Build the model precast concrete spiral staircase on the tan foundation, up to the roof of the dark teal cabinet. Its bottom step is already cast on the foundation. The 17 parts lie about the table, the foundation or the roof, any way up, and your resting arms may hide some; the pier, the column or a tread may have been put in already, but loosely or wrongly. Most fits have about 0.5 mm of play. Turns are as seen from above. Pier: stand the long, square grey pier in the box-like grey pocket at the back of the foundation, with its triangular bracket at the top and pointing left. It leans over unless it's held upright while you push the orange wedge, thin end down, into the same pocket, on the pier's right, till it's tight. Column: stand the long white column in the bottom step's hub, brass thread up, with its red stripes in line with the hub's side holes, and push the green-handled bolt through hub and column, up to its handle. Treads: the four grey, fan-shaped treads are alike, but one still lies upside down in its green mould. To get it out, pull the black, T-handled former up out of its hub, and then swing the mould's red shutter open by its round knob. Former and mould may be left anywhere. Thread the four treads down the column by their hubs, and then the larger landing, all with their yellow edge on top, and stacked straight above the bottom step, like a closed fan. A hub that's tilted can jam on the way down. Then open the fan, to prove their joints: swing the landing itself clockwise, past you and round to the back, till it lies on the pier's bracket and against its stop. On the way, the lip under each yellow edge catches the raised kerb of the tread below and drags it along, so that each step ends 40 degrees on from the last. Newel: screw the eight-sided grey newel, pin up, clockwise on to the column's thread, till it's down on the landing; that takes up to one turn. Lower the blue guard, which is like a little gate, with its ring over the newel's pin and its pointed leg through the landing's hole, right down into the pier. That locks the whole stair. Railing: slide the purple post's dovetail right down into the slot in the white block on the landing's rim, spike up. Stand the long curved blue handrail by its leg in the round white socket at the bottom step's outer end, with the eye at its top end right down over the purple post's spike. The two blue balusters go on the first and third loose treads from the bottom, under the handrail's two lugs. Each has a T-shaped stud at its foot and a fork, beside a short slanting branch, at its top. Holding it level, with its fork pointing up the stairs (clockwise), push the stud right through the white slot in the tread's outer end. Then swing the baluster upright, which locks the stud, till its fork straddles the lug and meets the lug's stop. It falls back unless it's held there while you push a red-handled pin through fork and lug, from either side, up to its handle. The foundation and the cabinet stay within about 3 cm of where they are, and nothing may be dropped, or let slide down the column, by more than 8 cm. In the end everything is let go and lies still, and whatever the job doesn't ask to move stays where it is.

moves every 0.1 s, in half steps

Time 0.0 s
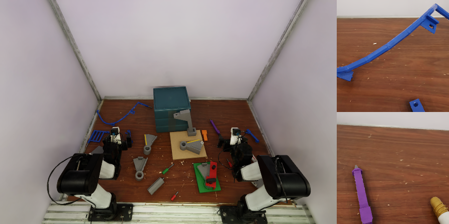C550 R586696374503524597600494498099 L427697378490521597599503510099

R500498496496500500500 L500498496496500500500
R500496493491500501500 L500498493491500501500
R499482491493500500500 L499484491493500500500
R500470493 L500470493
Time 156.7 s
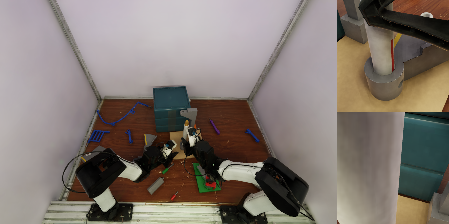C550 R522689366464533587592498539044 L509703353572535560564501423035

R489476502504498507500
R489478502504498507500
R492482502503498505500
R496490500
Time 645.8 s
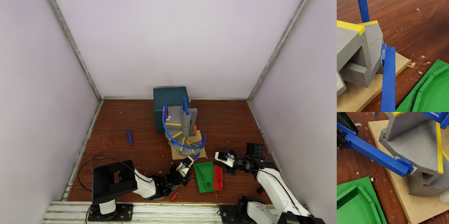C550 R555693335425553539530475592024 L528701333565530570573500432014

L513458506514500480500
L513454506512500478500
L516450507514500477500
L516446507516500476500
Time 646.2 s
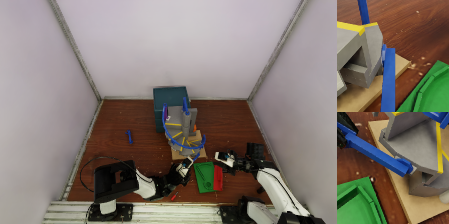C550 R555693335425553539530475592024 L528701333565528570573501432014

L517442508517500473500
L518438510517500473500
L518434510517500471500
L519430512517498471500
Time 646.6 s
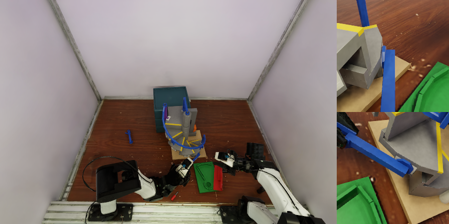C550 R555693335425553539530475592024 L528701333566526570572502431014

L518432515516498469500
L518432515517498471500
L517434513514498470500
L516434514514498473500
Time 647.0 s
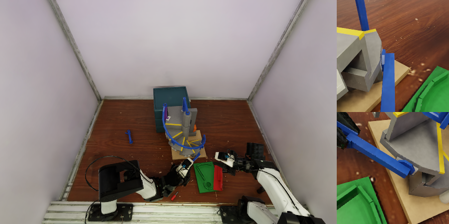C550 R555693335425553539530475592024 L528700333567523571572503431014

L515436512514498473500
L515438512512498474500
L513440510510498475500
L513444510509498476500
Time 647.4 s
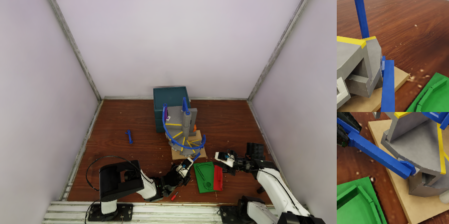C550 R555693335425553539530475592024 L529699333567520571572502431014

L511450510508498479500
L511456510507498481500
L510462508507498484500
L509470506504500488500
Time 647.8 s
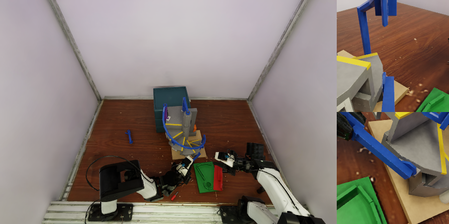C550 R555693335425553539530475592024 L530694334568514572573499432014

L505480504502500492500
L504488502
L504492502
L503496501
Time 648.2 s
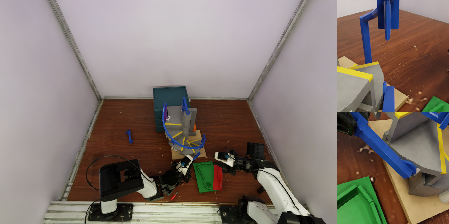C550 R555693335425553539530475592024 L530692335568511573573498432014

hold
hold
hold
L501504497
L501504497
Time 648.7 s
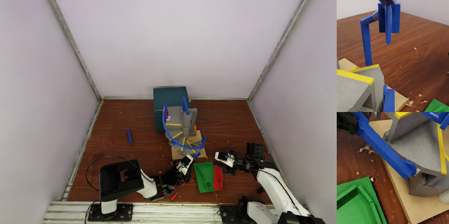C550 R555693335425553539530475592024 L530692335568511573573497432014

R496498500488506507476 L501504497
R490496499478512514476 L501504497
R486492499466518521492 L501504497
R482490502459522525500 L501504497
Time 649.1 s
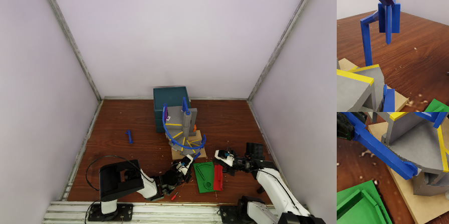C550 R554693335424553538536486592000 L530692335568511573573497432014

R480488503456524527500 L501504497
R480486505455524530500
R481484507457524529500 L501504497
R479484508458524531500 L501504497
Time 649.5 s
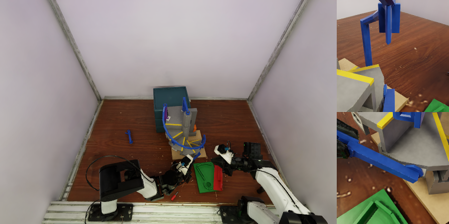C550 R552693334423552536547510587000 L530692335568511573573497432014

R479482508458524531500
R477484509459524532500
R478488506458522531500
R477492505459520530500
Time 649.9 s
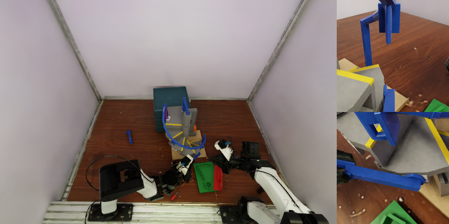C550 R549691335421549535555533577000 L530692335568511573573497432014

R478498502459520530500
R479500501461518529500
R480500503463518527500
R480498505467518527500
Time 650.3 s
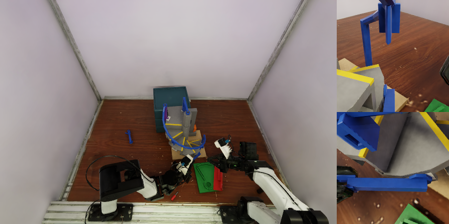C550 R547693334419547534557553563000 L530692335568511573573497432014

R480498505467518527500
R480498505467518527500
R481496507467518527500
R481498507467518527500
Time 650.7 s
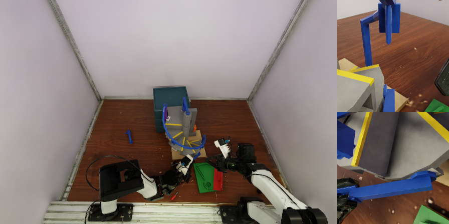C550 R544694334417544535556569546000 L530692335568511573573497432014

R481502507469516526500
R481502507471516525500
R482500509472516524500
R482498509474516523500
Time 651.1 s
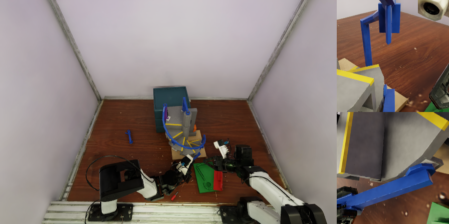C550 R541696333415541535551581529000 L530692335568511573573497432014

R485498509478514521500
R486500508479514520500
R487502510482512516500
R487502510483512515500
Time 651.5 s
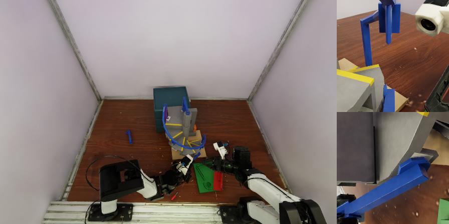C550 R539698333414538535545588514000 L530692335568511573573497432014

R490500511487510513500
R493500511488510512500
R494500513490512511500
R491502512490510511500
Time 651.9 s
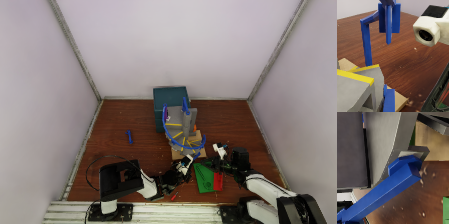C550 R538699333413536535540592503000 L530692335568511573573497432014

R491502512490510511500
R492500514490512511500
R492500514492512510500
R492500514494512509500
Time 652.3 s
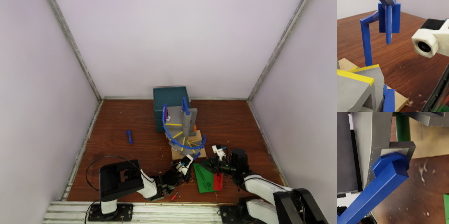C550 R537701333413535535535594494000 L530692335568511573573497432014

R492502517495512508500
R490500518497510507500
R488500519500508504500
R486498520502508503500
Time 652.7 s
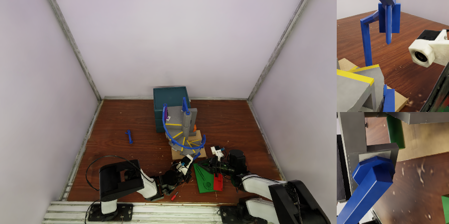C550 R535702333413534536532594487000 L530692335568511573573497432014

R486496520504506502500
R487496517506506501500
R488496519507506500500
R488496519507504500500
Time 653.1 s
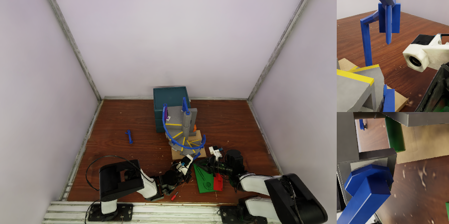C550 R533703334413534535531594485000 L530692335568511573573497432014

R490498518506504501500
R490496518506504501500
R491490520507504500500
R493484519509504499500
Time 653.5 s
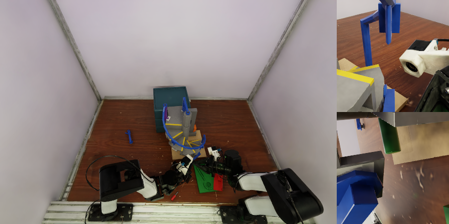C550 R531705334413535535531594483000 L530692335568511573573497432014

R495482522509504499500
R494478525510502501500
R495478522510502501500
R495482519509502499500
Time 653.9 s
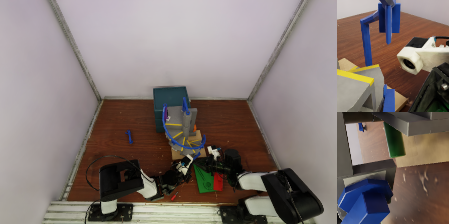C550 R531704335413535535531594484000 L530692335568511573573497432014

R498486515507502500500
R498484515509502499500
R496484517509502499500
R498486515509502499500
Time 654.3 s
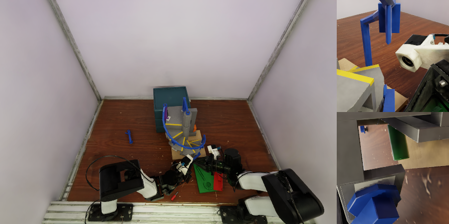C550 R531703336413534536531594485000 L530692335568511573573497432014

R499492510
R500496504
R499498503
hold
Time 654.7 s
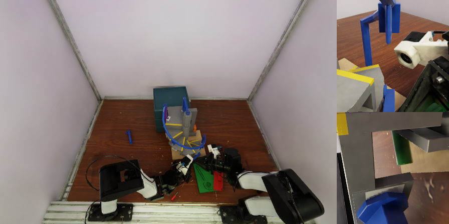C550 R531702337414534537531594485000 L530692335568511573573497432014

hold
hold
hold
hold
hold
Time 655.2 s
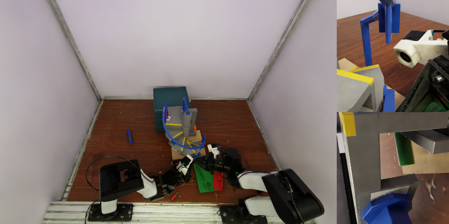C550 R531702337414534538531594487000 L530692335568511573573497432014

hold
L500502500501500502514
L500502500501500502511
L502500499500502500507
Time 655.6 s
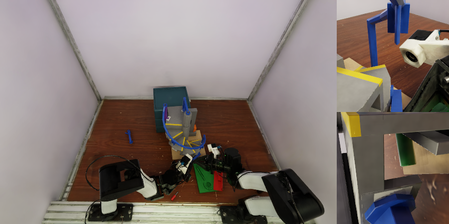C550 R531702337414534538531594487000 L529692336566511574575498434025

L506500491
L506500491
L506500491
L506500491
L506500494
L504500495
L504500495
L504498495
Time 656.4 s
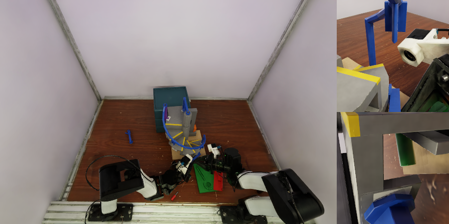C550 R531702337414534538531594487000 L530692336567511574574498433025

hold
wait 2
L484496486500498500500
L470494469501496502500
L459498460503494505500
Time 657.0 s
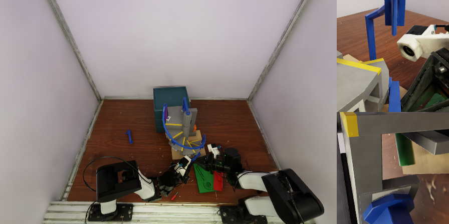C550 R531702337414534538531594487000 L527692333567512573574498432025

L460500459505490509500
L469508472508488514500
L474512481509484515500
L479516489509484518500
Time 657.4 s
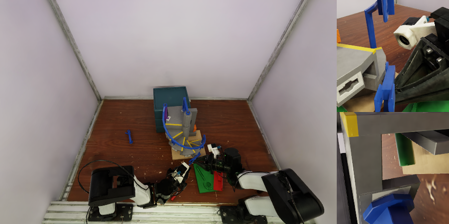C550 R531702337414534538531594487000 L523692327565512575575504434025

L480518491510482520500
L480524491510480524500
L483526492511480526500
L487530494513478529474
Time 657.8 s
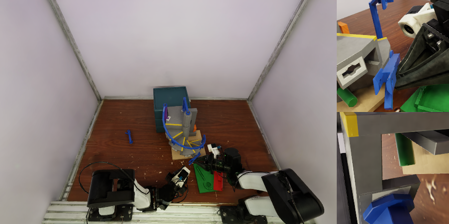C550 R531702337414534538531594487000 L521694324559514579578515439017

L492534495515476533474
L500538500518476536491
L505542504517474539500
L508542514519474538500
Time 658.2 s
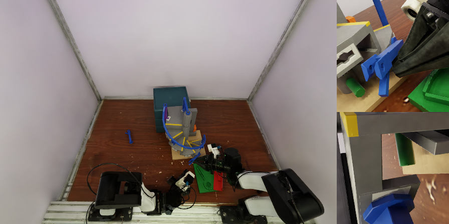C550 R531702337414534538531594487000 L522699324550516585580531448000

L513540518518476536500
L512536523513482529500
L508530525509486523500
L507524526508488516500
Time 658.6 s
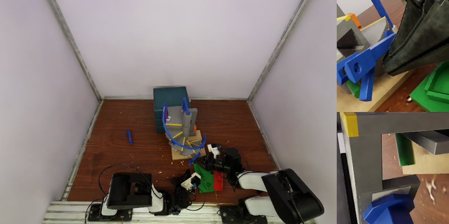C550 R531702337414534538531594487000 L525703326543516589578543455000

L506522525506490513500
L504520526504490510500
L503516524503492505500
L505516523502492503500
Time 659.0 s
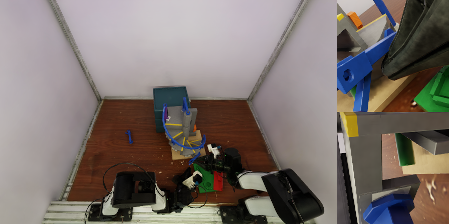C550 R531702337414534538531594487000 L526704329540516590577547458000

L505516523502494503500
L507512519
L506510513
L507508507
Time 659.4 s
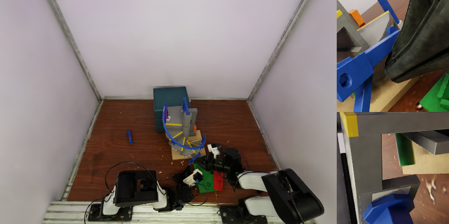C550 R531702337414534538531594487000 L526705331538516591577549459000

L506510506
L506510506
L506510506
L503508505
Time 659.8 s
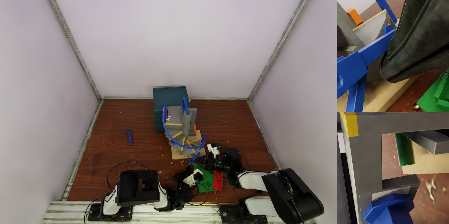C550 R531702337414534538531594487000 L526706332538516591577549459000

hold
hold
hold
hold
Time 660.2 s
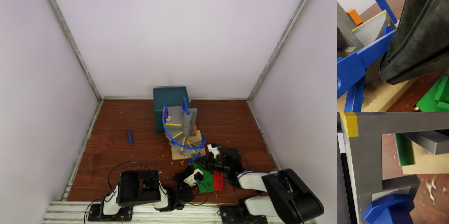C550 R531702337414534538531594487000 L527706332538516591578548459000

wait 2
L502492503
L507482507499498503500
R501502497 L507470507503498501500
R500504496497498499500 L504460502504498500500
R510502489 L500452500506500499500
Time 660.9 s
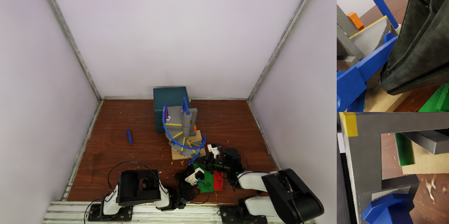C550 R531702337414534537531594486000 L528704333537515592578549460000

R521502485494498499500 L500444500508500498500
R530494484 L505428504511500495500
R534492484 L510414508516500492500
R529492482497500499500 L520400521520500487500
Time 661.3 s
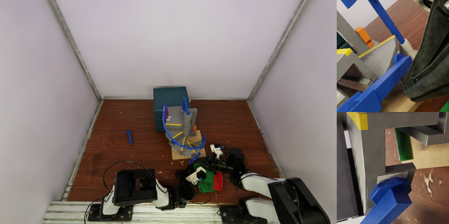C550 R535700336414534538531594487000 L529698334538511592577551462000

R523492484 L526390531521500485500
R518488487497502499500 L525402534519500486500
R518486491 L523418530516500488500
R517480497499504498500 L516434523510500489500
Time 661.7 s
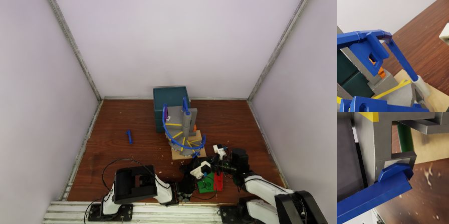C550 R537698334414534539531594486000 L534688338539502592579551466000

R516480499 L513448520505500490500
R515472502499504498500 L504460514502498492500
R518468503502504499500 L501468509503498493500
R520464502502506499500 L497472507
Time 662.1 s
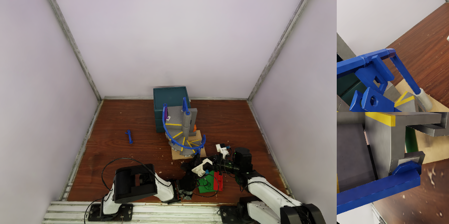C550 R540695334416534541531594486000 L536685340539500592580550466000

R522462498502506499500 L496474505
R526456493501508497500 L496474505501498494500
R530452491501510497500 L496474505501498494500
R534452484502512496500 L496476505501498494500
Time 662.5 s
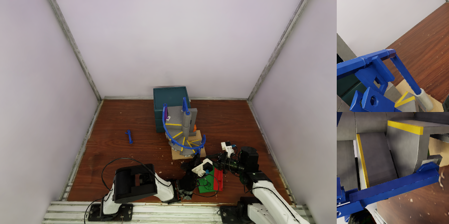C550 R544687335418533547531594488000 L536685340539500592580550466000

R534460479501512497500 L496476505501498494500
R530470477501512497500 L496480505
R519482481497506499500 L496486505
R516486481499506498500 L495494503
